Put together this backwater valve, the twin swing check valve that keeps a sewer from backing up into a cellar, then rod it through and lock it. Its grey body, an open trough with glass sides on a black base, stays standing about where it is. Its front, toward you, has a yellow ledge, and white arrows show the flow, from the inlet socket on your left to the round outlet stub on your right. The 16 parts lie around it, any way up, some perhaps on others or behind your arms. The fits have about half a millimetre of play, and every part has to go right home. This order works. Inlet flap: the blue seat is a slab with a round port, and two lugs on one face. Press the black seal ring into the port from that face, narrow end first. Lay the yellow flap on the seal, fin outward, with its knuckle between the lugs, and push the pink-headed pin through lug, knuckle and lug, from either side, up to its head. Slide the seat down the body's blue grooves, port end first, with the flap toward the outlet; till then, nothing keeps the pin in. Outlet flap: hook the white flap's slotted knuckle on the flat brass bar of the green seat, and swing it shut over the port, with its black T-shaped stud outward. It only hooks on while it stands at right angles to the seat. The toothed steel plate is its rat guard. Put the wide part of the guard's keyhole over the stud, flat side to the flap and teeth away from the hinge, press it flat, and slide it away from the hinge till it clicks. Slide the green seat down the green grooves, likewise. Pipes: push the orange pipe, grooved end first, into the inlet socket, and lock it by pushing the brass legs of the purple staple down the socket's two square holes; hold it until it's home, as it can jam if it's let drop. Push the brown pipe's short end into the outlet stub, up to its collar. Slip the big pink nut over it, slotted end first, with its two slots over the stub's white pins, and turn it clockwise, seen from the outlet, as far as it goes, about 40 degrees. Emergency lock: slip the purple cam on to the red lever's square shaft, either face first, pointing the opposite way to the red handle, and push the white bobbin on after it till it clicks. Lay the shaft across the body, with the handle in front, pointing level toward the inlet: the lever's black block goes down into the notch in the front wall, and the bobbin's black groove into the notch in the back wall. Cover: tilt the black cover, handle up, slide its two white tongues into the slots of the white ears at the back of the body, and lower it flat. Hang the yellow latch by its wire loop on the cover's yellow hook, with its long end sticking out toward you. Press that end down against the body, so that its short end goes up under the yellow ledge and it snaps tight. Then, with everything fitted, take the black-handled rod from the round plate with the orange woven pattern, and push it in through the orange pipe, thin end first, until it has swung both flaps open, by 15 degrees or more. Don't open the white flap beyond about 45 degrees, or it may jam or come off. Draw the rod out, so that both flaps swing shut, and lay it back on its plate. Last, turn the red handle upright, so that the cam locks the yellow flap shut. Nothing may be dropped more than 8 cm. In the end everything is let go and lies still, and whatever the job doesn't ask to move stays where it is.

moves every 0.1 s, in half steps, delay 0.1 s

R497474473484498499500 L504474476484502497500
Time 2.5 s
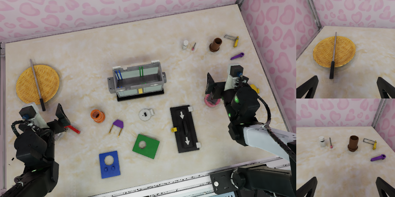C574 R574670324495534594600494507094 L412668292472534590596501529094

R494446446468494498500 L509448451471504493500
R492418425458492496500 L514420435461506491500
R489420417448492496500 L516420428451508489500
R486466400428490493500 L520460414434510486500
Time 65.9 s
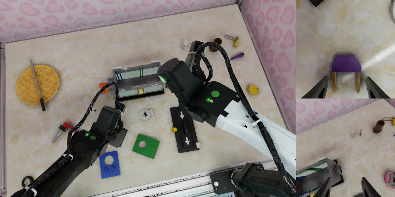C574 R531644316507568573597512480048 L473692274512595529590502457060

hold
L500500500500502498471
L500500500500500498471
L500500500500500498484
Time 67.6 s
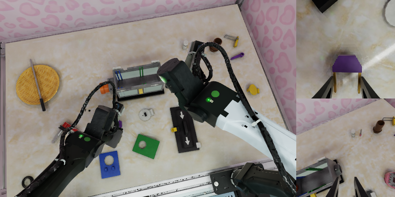C574 R531644316506568573597513480024 L471687275516594531588501453042

R443534445510492522500 L506476499515532486490
R456522451509494520500 L513480505512526488490
R459508456514496525500 L512474510517526487490
R457504457517498530500 L512470512519528483490
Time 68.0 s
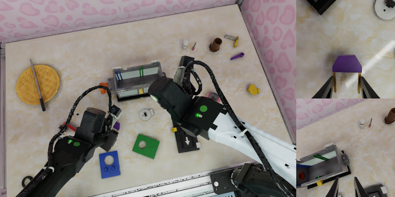C574 R523651309498567574597519486024 L469686273524592532582499443042

R449514444517496532500 L508470512522530482490
R461508458514498525500 L512470512517524485490
R462506462513500527500 L514470513519526485490
R458506462515500531500 L514470513519530483490
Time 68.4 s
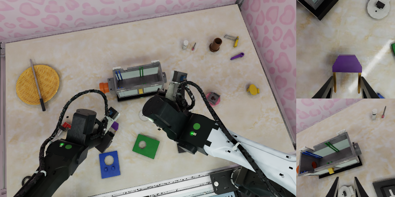C574 R514655301487563576595531491024 L468684273532588534576498435042

R451516448517496532500 L506468511522532482490
R465510461513498527500 L510470510519526485490
R462508464513500527500 L515470509519528485490
R458510464513500529500 L517470509521530484490
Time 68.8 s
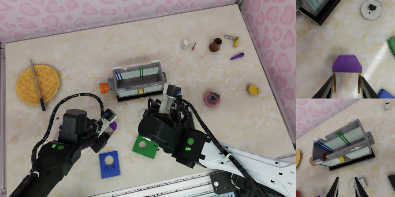C574 R506658294476557579591542497024 L466683273540585535569497428042

R449526448513496529500 L511472508522532482490
R465526459510498522500 L513474508519526485490
R464524463512500525500 L515472509519528483490
R460518462513500527500 L517472507519532483490
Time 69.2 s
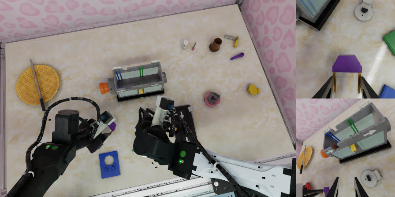C574 R499662287467551579586551503024 L465682273547581535562498421042

R448526450515498529500 L511474506520534481490
R467520461510498522500 L513478505517528485490
R466516463511500527500 L516482503515528483490
R465510461511500530500 L516480503515530483490
